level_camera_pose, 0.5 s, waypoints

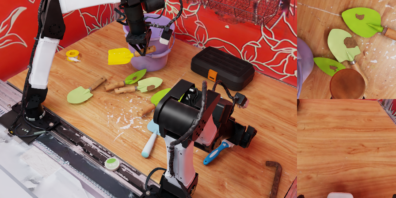R 304 788 771, 70 44 57, 67 -13 -73, 92. L -15 662 1020, 18 98 8, -26 12 -96, 21. Camera 856, 0 66 75, 100 -1 0
R576697443570544557567487427092 L496666505518598508474512404021

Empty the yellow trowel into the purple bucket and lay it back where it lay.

L491676497504600502518502402009
